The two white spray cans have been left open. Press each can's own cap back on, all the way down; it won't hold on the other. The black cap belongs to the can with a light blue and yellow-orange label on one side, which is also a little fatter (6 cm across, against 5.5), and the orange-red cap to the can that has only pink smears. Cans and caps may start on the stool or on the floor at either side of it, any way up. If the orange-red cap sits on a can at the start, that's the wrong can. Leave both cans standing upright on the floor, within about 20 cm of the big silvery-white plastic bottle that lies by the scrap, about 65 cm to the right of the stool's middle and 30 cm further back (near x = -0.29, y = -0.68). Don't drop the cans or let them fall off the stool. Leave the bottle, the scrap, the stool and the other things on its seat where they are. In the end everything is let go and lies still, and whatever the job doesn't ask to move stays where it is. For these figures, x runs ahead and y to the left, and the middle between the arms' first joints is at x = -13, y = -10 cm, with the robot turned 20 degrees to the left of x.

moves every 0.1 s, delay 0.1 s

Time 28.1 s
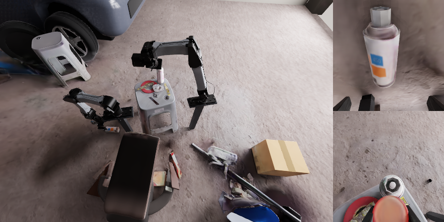C559 R481653442515568572598499480036 L349798391526597502505497600093

L500503494
L499502494
L499502494
L499502494
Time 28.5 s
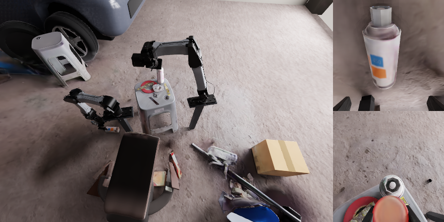C559 R481653442515568572598499480036 L349798391526597501505497600093

L500502495
L501502496
L501501497
hold
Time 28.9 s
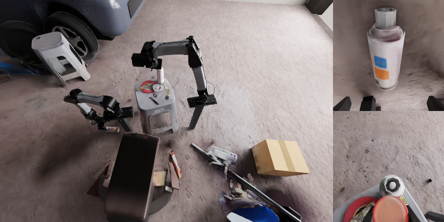C559 R481653442515568572598499480036 L349799390525597499504500600093

hold
hold
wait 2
R504502511500504500490 L501508500
R509504522500508500490 L502515499
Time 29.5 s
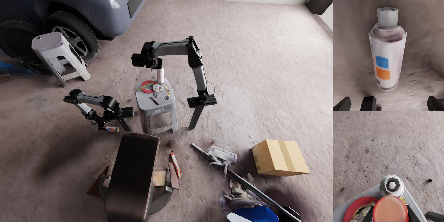C559 R481653442516568572598499480036 L349799390525597499504500600093

R510507527500510500490 L503525499
R509509528500511500490 L505530498
R503512517500506500490 L505532498
R498511508501503501490 L505530498
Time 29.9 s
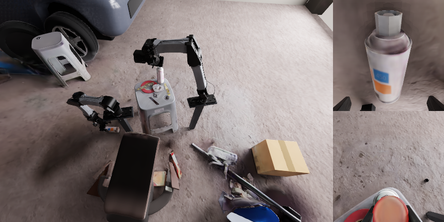C559 R485655449523568570596498471036 L349807389525597499504500600093

R496507502 L504519499
R497508501 L504515499
R498508501 L503513500
R498507501 L502510500
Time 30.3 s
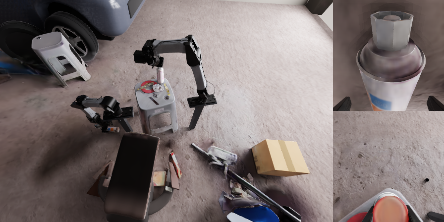C559 R485657451524568570595498469036 L350815389524597500504500600093

R498508501 L505510499
R498508502 L507509499
R498508501 L504507500
R498508501 L505505500
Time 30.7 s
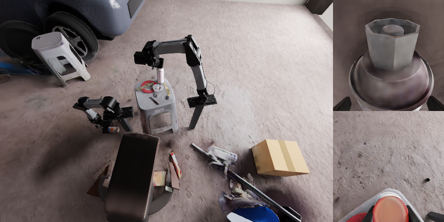C559 R485659451524568570595499469036 L351819389523597500504499600093

R499509501 L505504500
R499509501 L503503500
R499510500 L503502500
R499509500500501500490 L504501500
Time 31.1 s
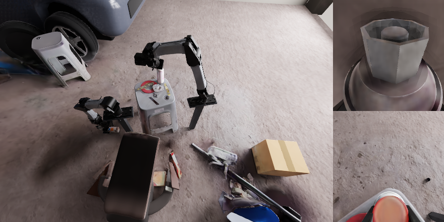C559 R485661451523568570595499469036 L351821389524597500504499600093

R500511500 L503501501
R499509500 L503500500
R499507500 L503500500
R499505500 L504499500
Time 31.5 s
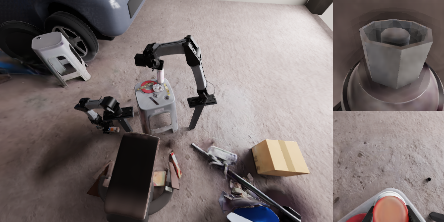C559 R485662451523568570595500469036 L351821389524597500504500600093

R500505500 L504499501
R500505500 L503499501
R500505500 L503499501
R500505500
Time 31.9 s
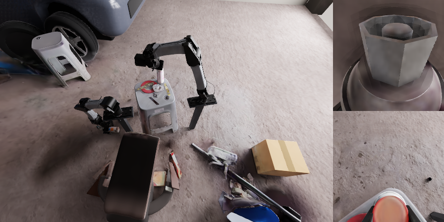C559 R485662451523568570595500469036 L352821388525597499504500600093

R500505500
R500504499
R500504498
R500504498
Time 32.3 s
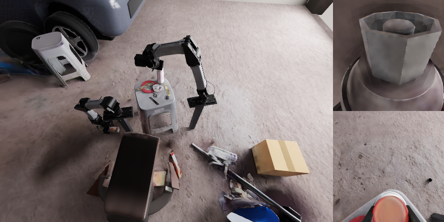C559 R485662451524567571595500468036 L352821388525597499504500600093

R500504498
R500504498
R500510496495500499490 L499500500501500500460
R500516495494500499490 L499500500501500500460
R500523492491500498490 L500500500500500500460
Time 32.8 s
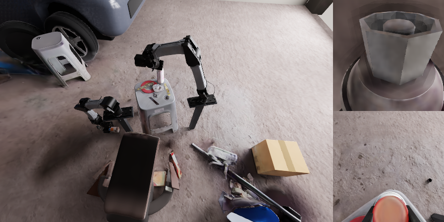C559 R485662451524566571595500468036 L352821388525597499503500600067

R500529488488501498490 L500500500500501500460
R500535485486501497490 L499500500500501500460
R500542482483501497490 L499500500500501500460
R501548478480501497490
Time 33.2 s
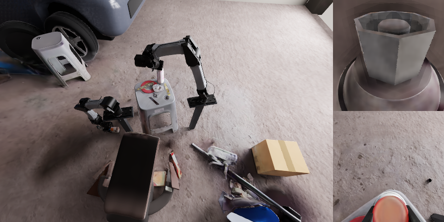C559 R485663451524566571595499468036 L352821389525597500503499600058

R502553475477502497490
R503555472475502496490
R503560469473502496490
R503559469473502496490
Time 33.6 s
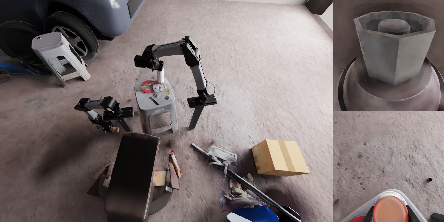C559 R484664451524567571595500468036 L352821389525597500503499600058

R503558470474502496490
R502557470474502496490
R502557470474502496490
R502557470474502496490 L500490500
R502557470474502496490 L500480500
R502557470474502496490 L497471500
R502557470474502496490 L489464503
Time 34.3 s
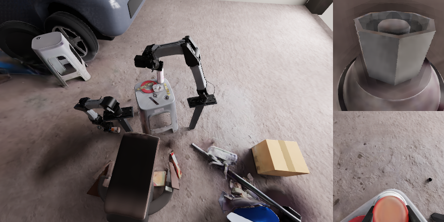C559 R484664451524567571595500468036 L356819387528596499504500600058

R502547476478502497490 L477472507501499505490
R501537482483501498490 L470482509502499507490
R500525488488500499490 L474490507502499506490
R501515493493500499490 L483493505501499504490
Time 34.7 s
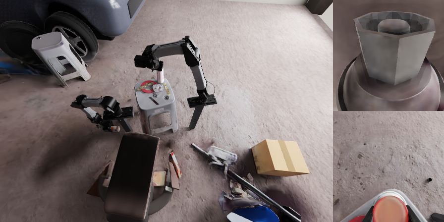C559 R484664451524567571595500468036 L355813388528596499504500600058

R501514493493500499490 L488493504
R501505495495500499490 L488493504
R501498497497499500490 L488493503
R501493499498499500490 L488494503
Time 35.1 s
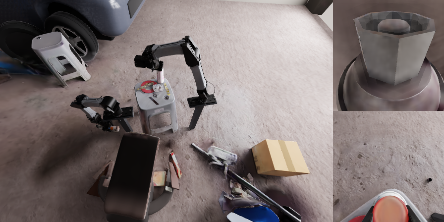C559 R484664451524567571595500468036 L354812388527596499504500600058

R500489499499499500490 L492496502
R500489499 L498499501
R500485500 L502500500
R500483500 L503501499
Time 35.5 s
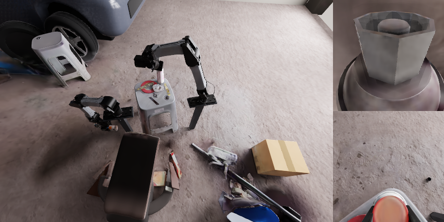C559 R484664451524567570595499468036 L351811389525597500504499600058

R501480500 L503501499
R501477501 L502501499
R501475502 L502501500
R500473503503499502490 L502501500
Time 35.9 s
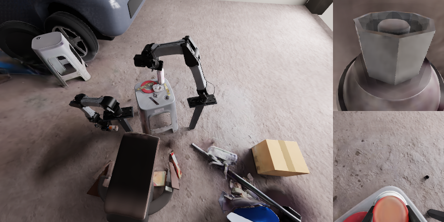C559 R485663450525569568595497468036 L352811389525597500504499600058

R500475504503499502490 L502501500
R500478504503499502490
R500481504504499501490 L502501499
R500482504504499501490
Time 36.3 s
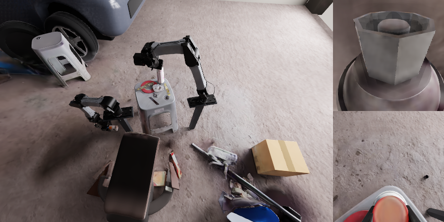C559 R485661450525569567595497468036 L352811389525597500504500600058

R500482504504499502490
R500483504504499502490
R501486504504499501490
R502487504504499501490
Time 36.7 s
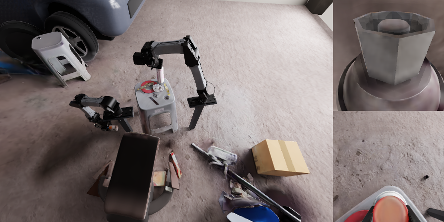C559 R484660450525569568595497468036 L352811389525597500504500600058

R501488503503499501490
R501491502502500502490
R501492501
R501494501
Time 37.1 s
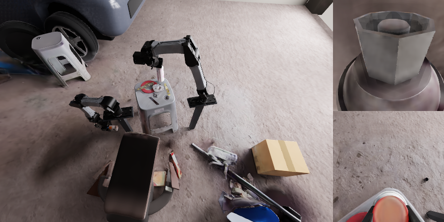C559 R484658451524568569595498469036 L352811389525597500504500600058

R500497501
hold
hold
R500502500
